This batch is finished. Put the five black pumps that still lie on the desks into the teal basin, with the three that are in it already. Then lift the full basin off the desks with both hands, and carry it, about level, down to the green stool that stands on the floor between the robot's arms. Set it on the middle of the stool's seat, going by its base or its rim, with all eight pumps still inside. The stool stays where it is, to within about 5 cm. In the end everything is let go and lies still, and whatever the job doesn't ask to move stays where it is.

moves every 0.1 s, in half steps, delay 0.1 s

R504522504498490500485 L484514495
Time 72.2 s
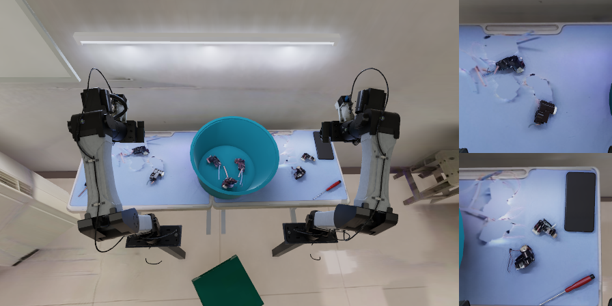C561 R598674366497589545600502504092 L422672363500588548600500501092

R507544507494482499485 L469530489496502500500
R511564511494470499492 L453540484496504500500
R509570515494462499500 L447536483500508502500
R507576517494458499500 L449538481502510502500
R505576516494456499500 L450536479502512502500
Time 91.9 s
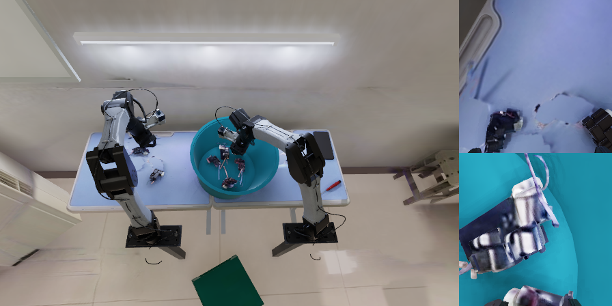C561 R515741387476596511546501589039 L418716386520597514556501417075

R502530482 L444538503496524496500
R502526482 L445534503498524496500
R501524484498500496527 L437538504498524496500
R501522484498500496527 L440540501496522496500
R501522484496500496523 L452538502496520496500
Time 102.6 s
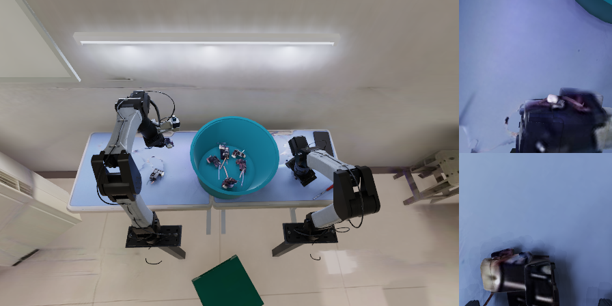C561 R587745358522596515553501415080 L440709376519598505541497409025

R496514496494496501460 L567496472499482508490
R496516496494496501460 L569498474499482508490
R496512496496496502460 L567498474497482508490
R496508498498496502460 L564500476497482506490
R496504500498498502469 L564500476499482506490
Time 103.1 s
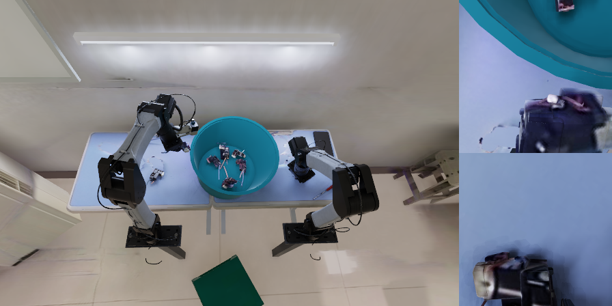C561 R587747358522597513555499416025 L457709371515599504544497410025

R496502500498500502476 L567500474499482506490
R496502500500500502476 L567498474499482506490
R496502500500500502476 L566498478499482506490
R496502500 L566498482501480506490
R496502500 L568500486501480506490
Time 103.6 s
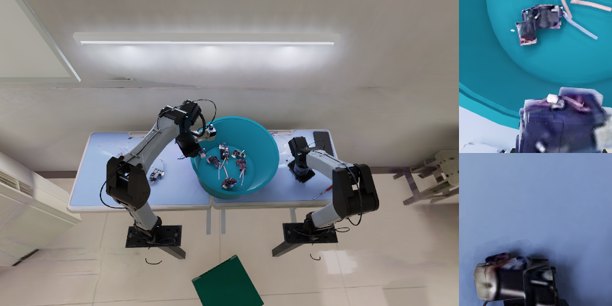C561 R587747358522597513555499416025 L475709363512599503548497412025

R496478500 L569508490501482506490
R498452500 L569520494501482506490
R498422504 L556534499499482508490
R498396524512500501490 L542538502501484506490
R499380536518500500490 L532542505501486506490
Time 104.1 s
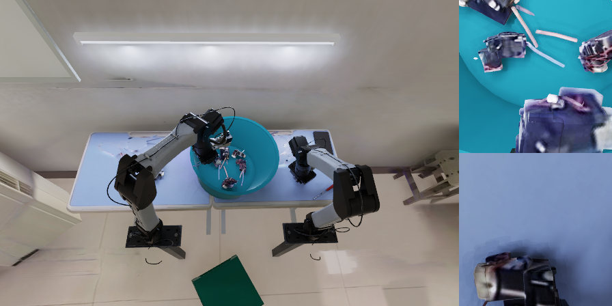C561 R587739355520598506555494417024 L489712359511599505553498415025

R499410530518500500490 L516534503501488506490
R502412524516500497490 L504550498495490510490
R503406516512500497490 L502564496495492510490
R502388522514500497490 L504574496495492510490
R502410524518500500490 L499586490495494512490
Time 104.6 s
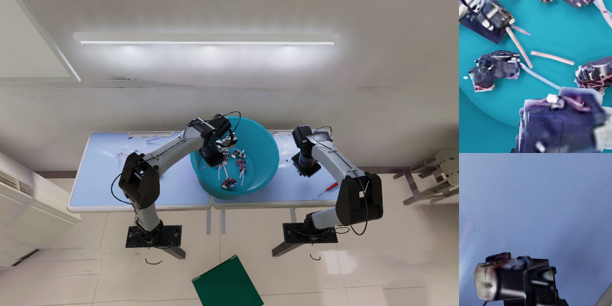C561 R587726356520598506555494417024 L492718359511599506556498417025

R504440520516500499490 L495594491495494512490
R505464511512500497490 L489598491495494512490
R505468509510500497490 L487600491495494512490
R505468511510500497490 L485584493495496512490
R505470511510500497490 L485568493495496510490
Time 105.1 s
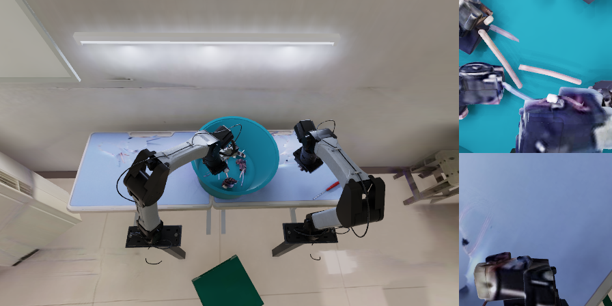C561 R586721357520598509555497417024 L493735357510599504557498418025

R505474511512500497490 L486548497497496510490
R505482507508500497490 L488536499497496508490
R506490503 L488530499497498508490
R504496502 L488528499497498508490
L488528499497498508526
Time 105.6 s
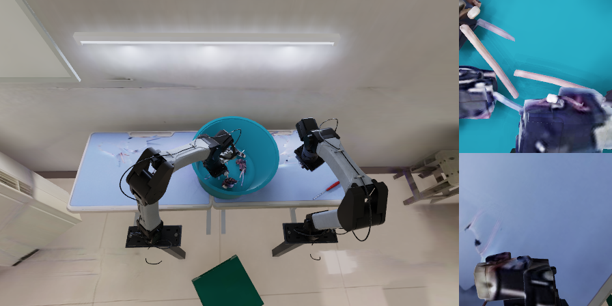C561 R587718358520597513555500417024 L493738357510599504558498418025

L488528499497498508526
L486526497497498510521
L486526497497498510500
L486498499497498510500
L486468497497498510500
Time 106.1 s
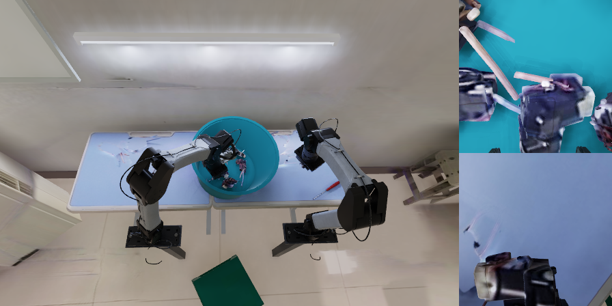C561 R587718358521597514555500416024 L493738357510599504558498418050

L490436503499496506500
L504410520508494497500
L508396527513492493500
L492390523513488491522
L478390524515484491522
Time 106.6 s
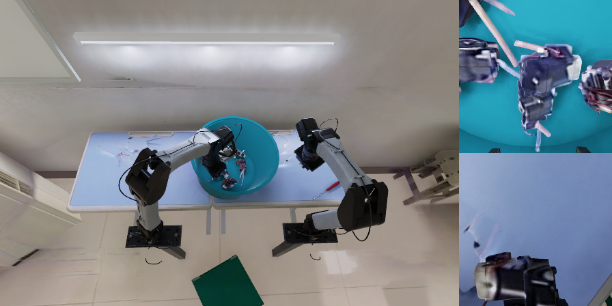C561 R587718358521597514555500416024 L491727355505600500559497420062

L474404522515484491510
L456422522515482491500
L440436519513480493500
L423450511511480495500
L411468502508480497500
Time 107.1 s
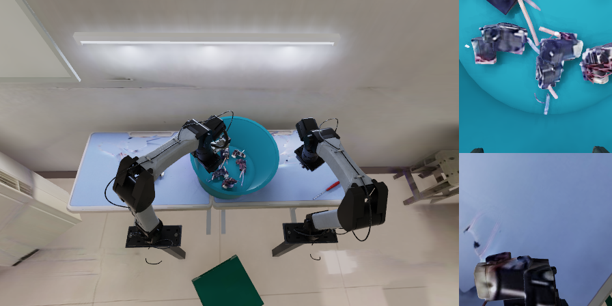C561 R587718358521597514555500416024 L482713357510599507568498427072

L406488494506482499500
L407496490504484498500
L408500492506486499500
L414500496508486497500
L416504494508488497500
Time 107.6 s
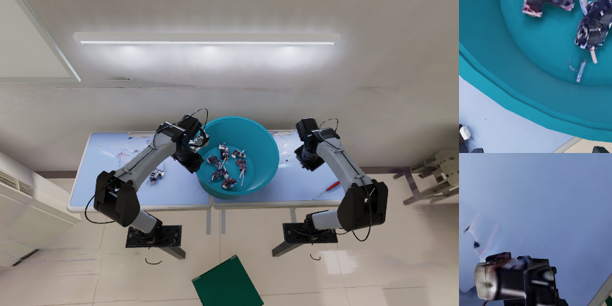C561 R587718358521597514555500416024 L465713355509599510577499436072

L418508493506488497500
L418512493506488497500
L420514493507488495500
L422518491507490495500
L425520489507490495500
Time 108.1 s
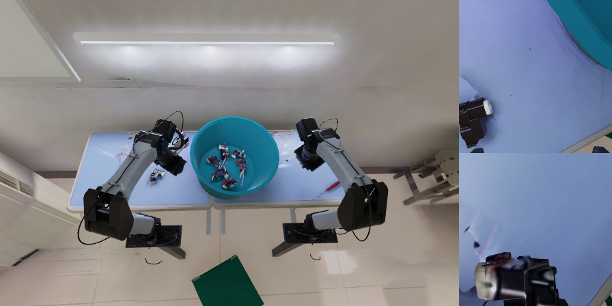C561 R587718358521597514555500416024 L447717353510598515585499448072

L427522489506492497500
L427522489506492497500
L452512494504496496500
L457510492504498496500
L458510494506498497500
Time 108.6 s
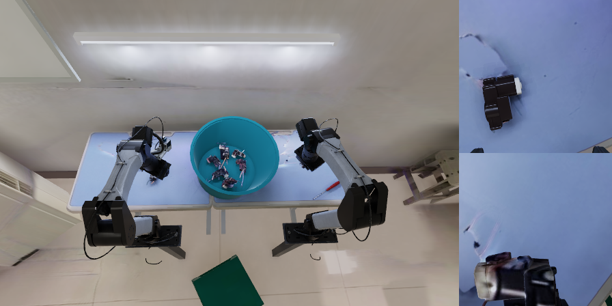C561 R587718358521597514555500416024 L435721352510598518589499455072

L455512492506496499500
L470508495
L474506496506500499500
L474504496504498496500
L474504496
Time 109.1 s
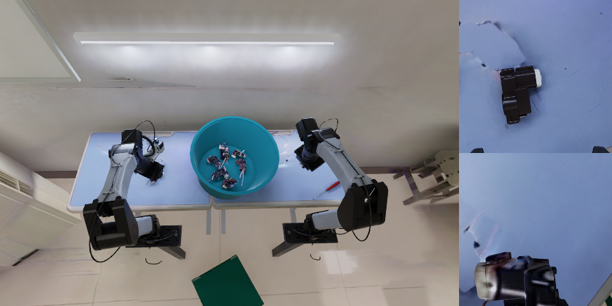C561 R587718358521597514555500416024 L429723351510598519591499458072

L478504496504498498500
L482506496
L480506494504498498500
L480504496
L482504496
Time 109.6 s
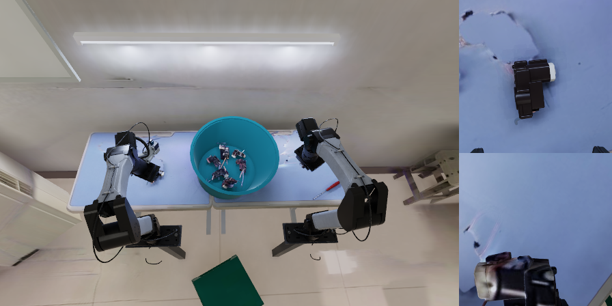C561 R587718358521597514555500416024 L425725350510597521592499460072

L488500499
L494500497
L496500498
L496500498
L496500498
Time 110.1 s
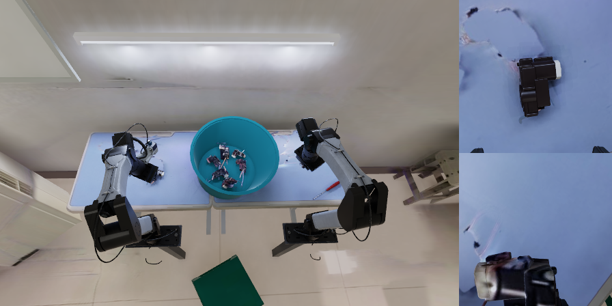C561 R587718358521597514555500416024 L424725350510597521591499459072

L496500498
hold
hold
hold
hold
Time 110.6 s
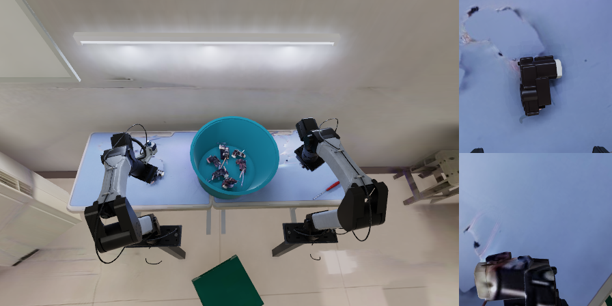C561 R587718358521597514555500416024 L424725350511597522591499459072

hold
hold
R484486501500496500490 L500518504
R466472501500492500490 L501536508
R443462505502488500490 L505556509
R431464508502488500490 L509568507494498497500
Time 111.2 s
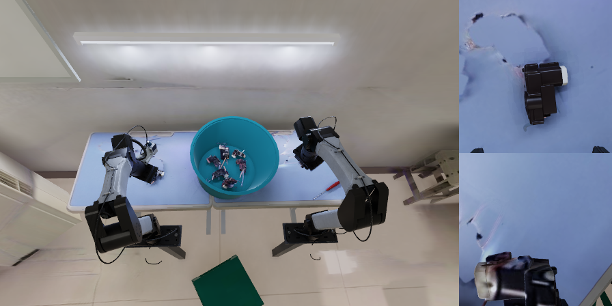C561 R581713358520597515561500421024 L423730353510596526591502459072

R425476507500490500490 L512574505490498497500
R423488507498490498490 L514574503490496497500
R421500505498492498490 L516564505490498497500
R419504505498492498490 L514556501490498497500
R421508505498492498490 L512542499490498499500
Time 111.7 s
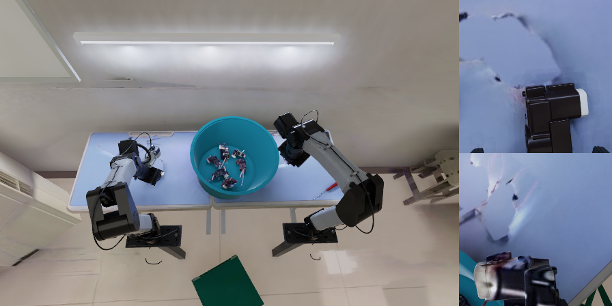C561 R565709359517597517569501428024 L424741355510596526592501460072

R421508505498492496490 L510530497492498499500
R419510503498492496490 L511522495492498499500
R419510503500492496490 L509518495494498499500
R421510503500492496490 L507516495492500499500
R421510505500492496490 L507514495492500499500
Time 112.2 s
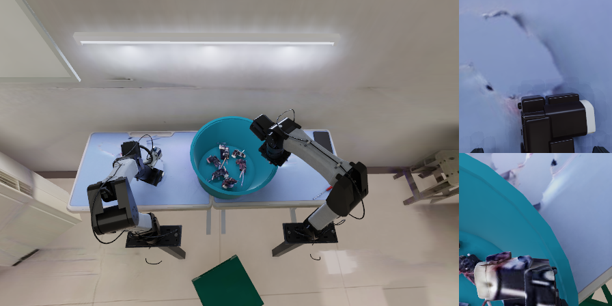C561 R546709359514597519577501436024 L424744355511596525592500461072

R421510505500492496490 L506514497494500501460
R421512505501490494490 L506512497494500501460
R421514503501490494490 L506512497494500499460
R419516505501490494490 L504510496494500501467
R423528505501490494490 L502506498496500502476
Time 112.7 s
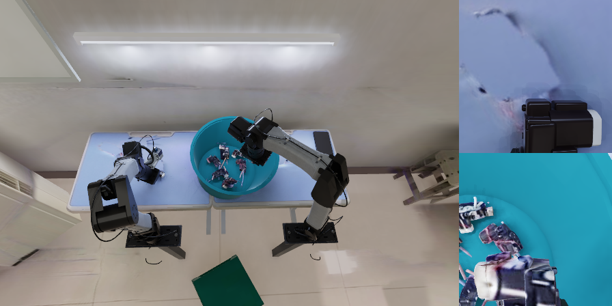C561 R530709360513597520582501443024 L425744355511596524592499460025

R427540505501488494490 L502506498496500502476
R437558504501488494490 L502506498496500500476
R443570505501490494490 L500506498
R457582506501490494490 L500504498
R472592503501490494490 L500504498
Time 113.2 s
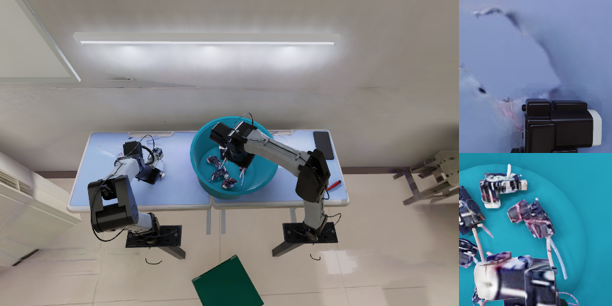C561 R515718361509597522586504450024 L425745355510597524592500461025

R492602499499492490490 L500480498
R507612493495492486490 L500454498
R511604491495492486490 L500426504
R513592491495492486490 L496400522510500503490
R513582491497492488490 L493380537520500506490
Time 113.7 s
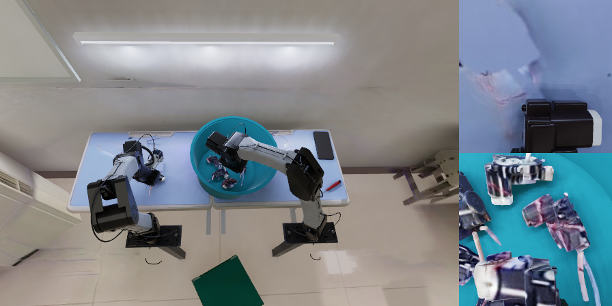C561 R513732362508597523588504452024 L426739350513598514592494461025

R513564491497494488490 L491404535520500504490
R515558487495496488490 L491408529518500504490
R513552489497496490490 L494404520514500503490
R513556489497496490490 L494386522516500503490
R515554489495496488490 L491408527520500504490
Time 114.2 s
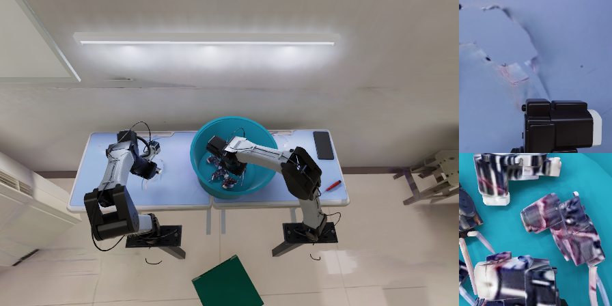C561 R513738362508597523588504453024 L426724352512598515592494461025

R515550489495498488490 L494438524518500504490
R515544489497498490490 L495462514512500503490
R513538489497498490490 L497468512512500503490
R515536489497498490526 L495466514512500503490
R515536489497498490526 L495466514512500503490
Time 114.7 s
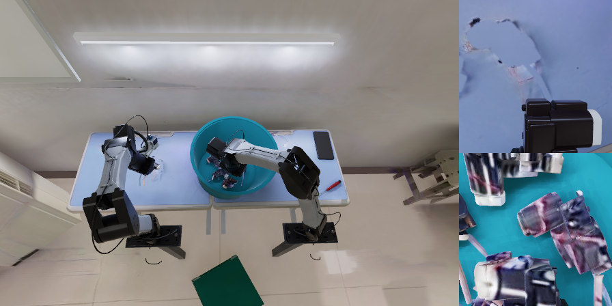C561 R513740362508597523589503454038 L425719354511598518592497461025

R515536489497498490521 L497470512512500501490
R515536489497498490500 L497482506508500501490
R515506489497498490500 L498492502
R515476487497498490500
R511446489497496492500
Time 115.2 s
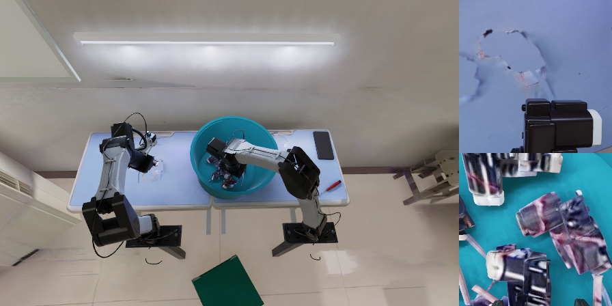C561 R515740360512597520589499454048 L425717355510597522592499461025

R494418497
R486402501503496506500
R488424501505496509500
R490420495505494511500
R497414484499494508500
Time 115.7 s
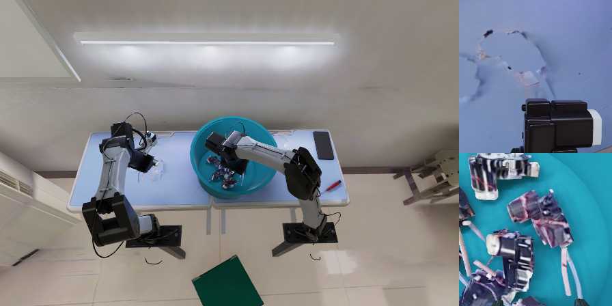C561 R516727360514597519589496455048 L425716355510597522592499460025

R498400478497492510500
R499402466497492516511
R507410450495490516511
R516430435491488515506
R518446431489486515500
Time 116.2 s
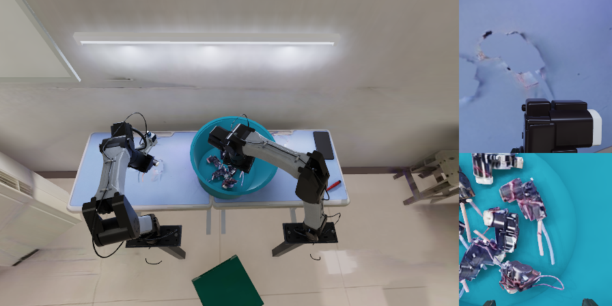C561 R519710351508598515592498460058 L425716355511597522592499460025

R529464422485486511500
R538480415481486506500
R538488413479486506500
R540488413479486506500
R540488413481486506500
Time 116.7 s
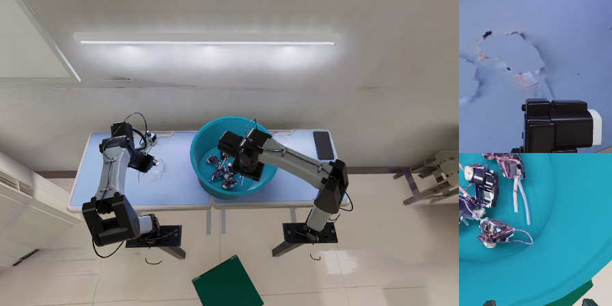C561 R525706338503600507594499467058 L425716355511597522592499460025

R540488413481486506500
R537490419481486506500
R533492429482488504500
R528494438484490503500
R518500455488494501500
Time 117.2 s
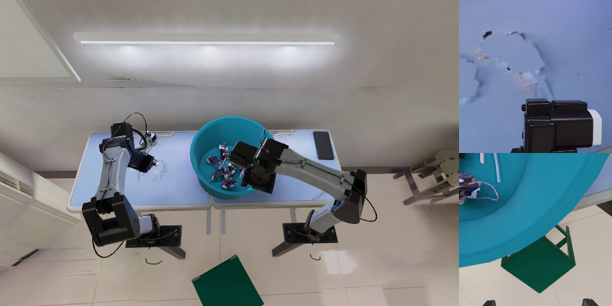C561 R532703325500600499597500474058 L425716355511597522592499460025

R515500463490494501500
R517500465490496501500
R519500464490496501500
R517500467492496501500
R517500469492496501500
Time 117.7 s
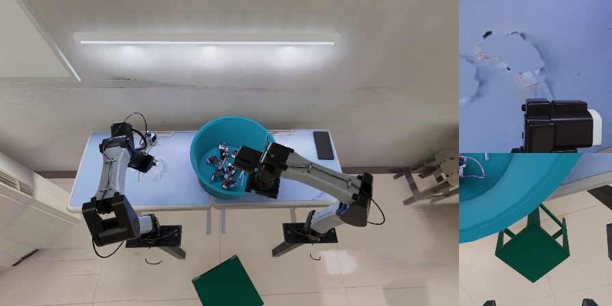C561 R534702320498600495597501477058 L425716355511597522592499460025

R517500469492496499500
R517500469492496499500
R515502471492496499500
R512504479492498499500
R510504483494500499500
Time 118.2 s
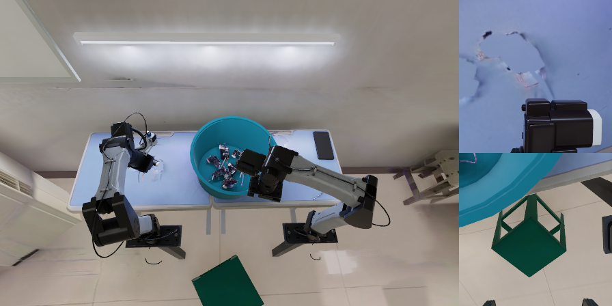C561 R535701317498600493598501479059 L425716355511597522592499460025

R509504487
R509504487
R509504487
R509504487
R505502490
R503500494
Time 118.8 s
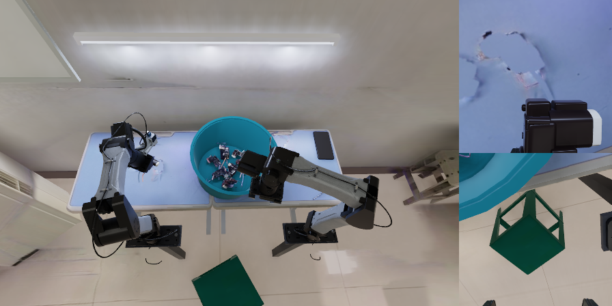C561 R536702315498600491598501479059 L425716355511597522592499460025

R502500496
hold
hold
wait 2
R504502504500488496500
R507506509501476494500
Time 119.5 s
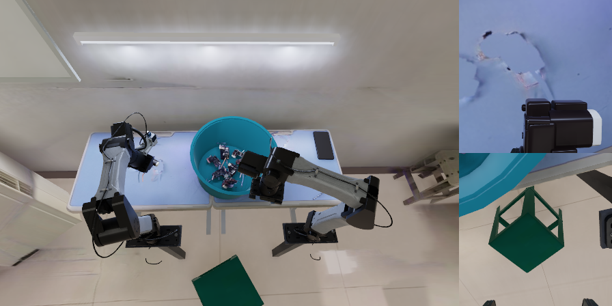C561 R536702315498600491598500479059 L425716355511597522592499460025

R507508517503462492500
R506510523507452491500
R507514529509446489500
R509512533511444487500
R511512535511442487500 L522494498500502500490
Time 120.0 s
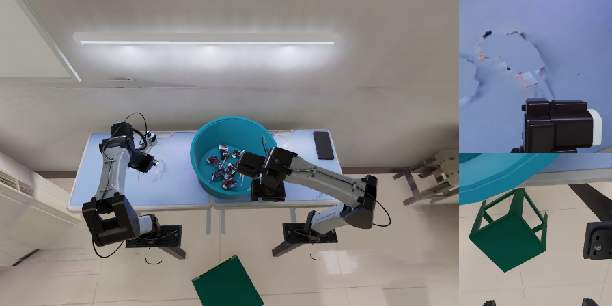C561 R539703316505600493600496508059 L425716355511597522592499460025

R511514535511442487500 L542488498498506498490
R511514537513442487500 L564478498498508498490
R511516535513442487500 L576470501502510498490
R511516535513442487500 L580470499502508498490
R511516535513442487500 L579470497502506498490
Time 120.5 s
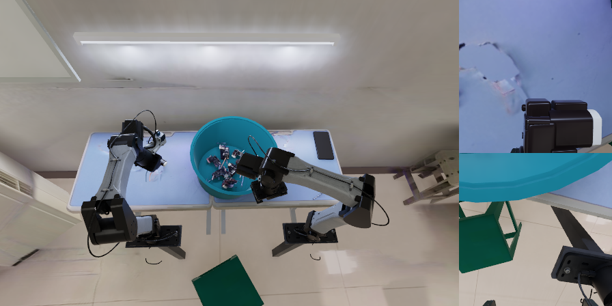C561 R542705320512599500591489539059 L439713355515597518587496452025

R509514537515442489500 L579470497502506498490
R509512537517442491500 L578472499502504498490
R509508535517442493500 L579478497500504498490
R509504533518440496500 L581486497498504498490
R509504533518440496500 L581496497496504500490
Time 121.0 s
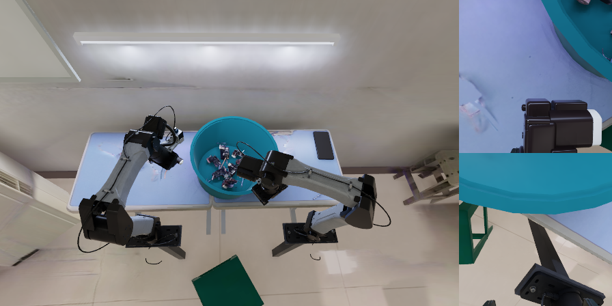C561 R543707324513599510576483563059 L454708355519597518583494445025

R509504533518440496500 L581500497496506500490
R509504533516440495500 L580500499498506500490
R509504533516442495500 L580500501500506498490
R509504533518442496500 L582498503502506498490
R511504533518442496500 L584498504502506498490
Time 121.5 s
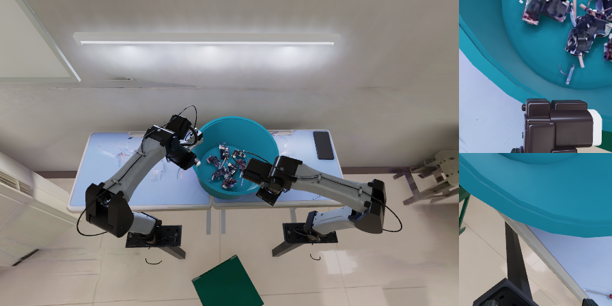C561 R545709327506597522549478584059 L471709354522597513578491438025

R513504535518444496500 L586498504500506498490
R513504535516444495500 L586500504500506498490
R513504533516444495500 L586500504500506498490
R511506531516442495500 L586500504500506498490
R511506529516442495500 L588498502502508496490
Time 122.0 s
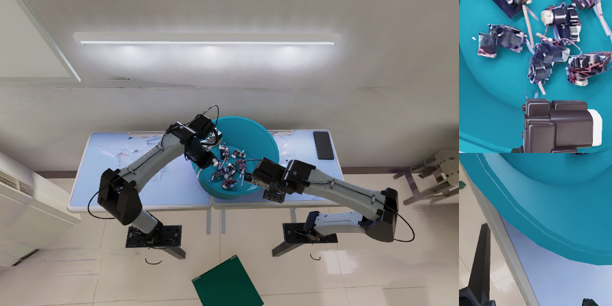C561 R546711332495595531520471593059 L487709354524597509573488433025

R512506527514442495500 L588498502502508496490
R510506525512442497500 L589502498500510496490
R506508523512440499500 L589508498500510496490
R502508518510438501500 L587520496498510496490
R503510514508438501500 L587528492498510496490
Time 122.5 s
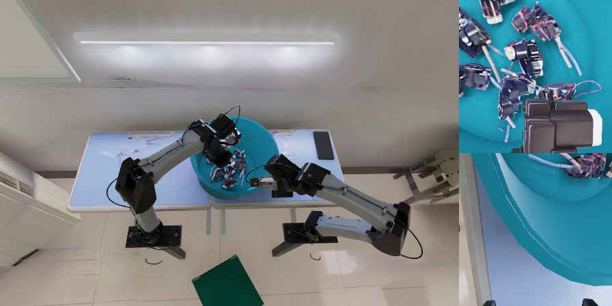C561 R550712338481591536489461591059 L506711355526596506567487427025

R499508512506444501500 L579542489498510496490
R495506508506450503500 L572552486498510496490
R493504507504456502500 L558562485496508498490
R493504507504460504500 L546572482496508500490
R493504509504464504500 L534584477496508500490
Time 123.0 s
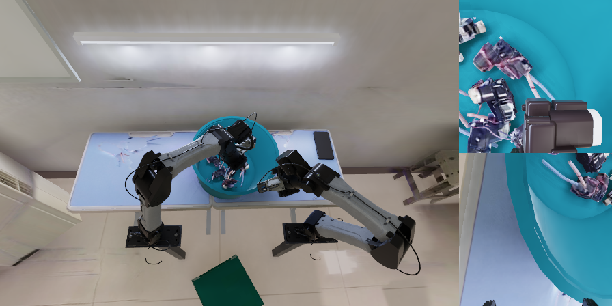C561 R551713339472590533467459585059 L519720357531595506562485423025

R493504507503466506500 L523596470494506503490
R493502507503466506500 L513602465491506507490
R493502507505468507500 L509602467491506507490
R491502507505468507500 L503586468491504507490
R493502507503470506500 L497570470493504505490
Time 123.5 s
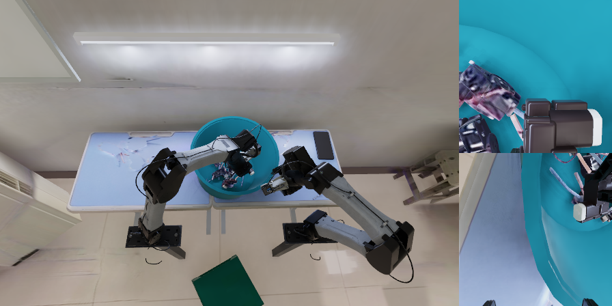C561 R551714340465589529456457579059 L522734355531595504560483422025

R493500507503472506500 L496552474493502505490
R493502509503472506500 L496540474495502506490
R493504509503472506500 L496534474495502506490
R493504509501474506500 L494530473495502506490
R493504507501474506500 L494530475495502506526
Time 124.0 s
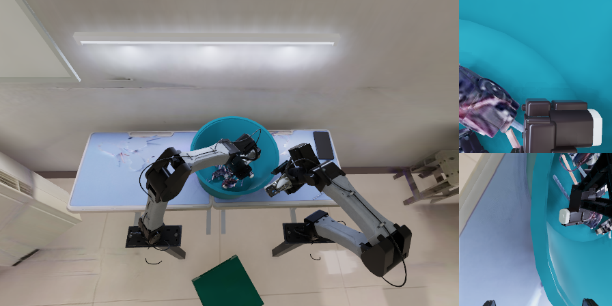C561 R552714341459587526447454572059 L523738355531595503560483422025

R493504509501476506500 L494530475495502506526
R493502509503476506500 L494530475495502506521
R493502509503478506500 L494530475495502506500
R495500510503478506500 L492494479495502506500
R495502510501480506500 L495454489
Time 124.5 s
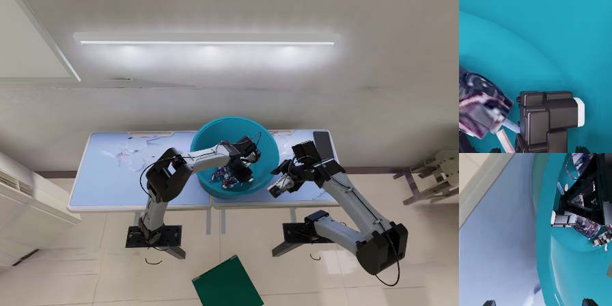C561 R552715342454586521440452564059 L521741352527596500560483422050

R495500508501484506500 L498448500
R493498505501488506500 L510414519505498490500
R493496505502492504500 L506392525507498487500
R495498506 L501374528507496487500
R497498506 L505384529510496483500
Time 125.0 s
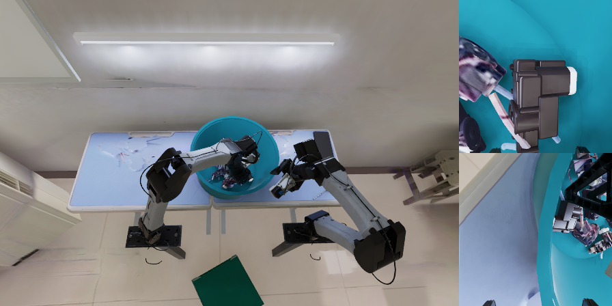C561 R551715342452586519437451560059 L519734350522597495561482422050

R497498506 L496384542510494481500
R497496506 L478386544505494484500
R497496506 L474388546505494486500
R497494506 L471390556508494483510
R497494506 L465398559508494483510
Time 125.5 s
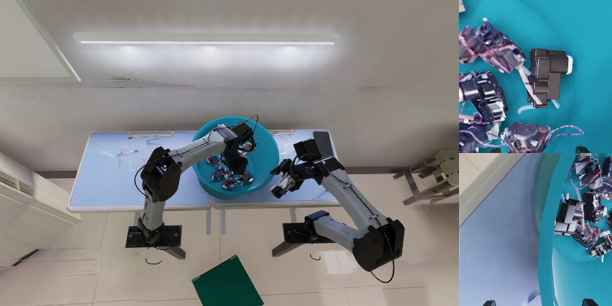C561 R551716342451585517437451560059 L514720356525597494565478427057

R499494506 L452414564506494482505
R499494506 L446426569506494482500
R500494504 L442440567506494482500
R500496504 L442448567505496484500
L442454565503496486500
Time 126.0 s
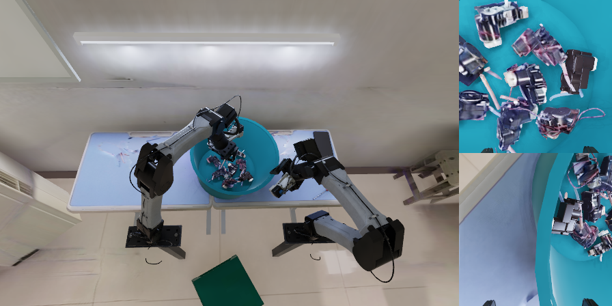C561 R551715343451585518437451560059 L502714367530595493569473433060

L442460567503496486500
L442472569501496486500
L440484567497496490500
L442484567497496490500
L442482567499496488500
